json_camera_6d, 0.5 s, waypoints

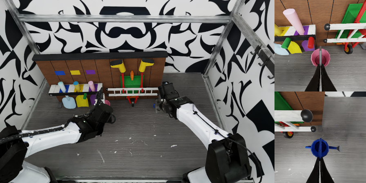R 134 75 863, -3 8 100, 100 -2 4, 5. L -174 87 855, -4 -35 94, 100 0 4, 5. Camera 870, 2 -63 -78
{"right": {"position": [0.134, 0.075, 0.863], "rotation": [-0.019, -0.997, 0.081, 0.999, -0.016, 0.036], "gripper": 0.005}, "left": {"position": [-0.174, 0.087, 0.855], "rotation": [0.011, -0.937, -0.349, 0.999, -0.002, 0.037], "gripper": 0.005}}

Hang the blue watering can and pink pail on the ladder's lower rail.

{"right": {"position": [0.135, 0.068, 0.871], "rotation": [-0.019, -0.996, 0.085, 0.999, -0.017, 0.032], "gripper": 0.000}, "left": {"position": [-0.173, 0.078, 0.862], "rotation": [0.007, -0.937, -0.349, 0.999, -0.005, 0.033], "gripper": 0.000}}
